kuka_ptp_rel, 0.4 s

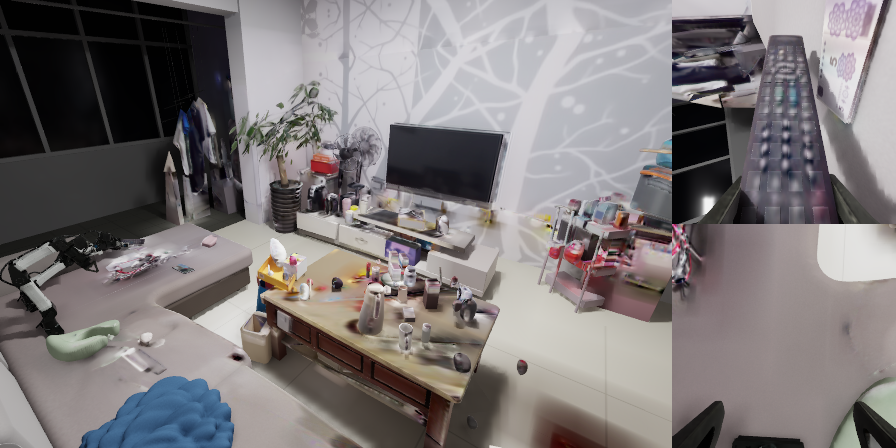R joints -12 78 98 -84 -7 -12, 276 -238 309, 45 3 -89, 4 -100 -1, 94. L joints 22 168 152 -3 -7 93, 696 503 94, 82 47 -32, -32 -8 -94, 53. Camera -233 -2478 1366, 73 55 -40, 60 -80 0

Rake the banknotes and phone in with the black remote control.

L: PTP_REL {A1 -0.05, A2 -0.18, A3 -0.42, A4 0.25, A5 -0.11, A6 0.08}
L: GRIP(13.4)
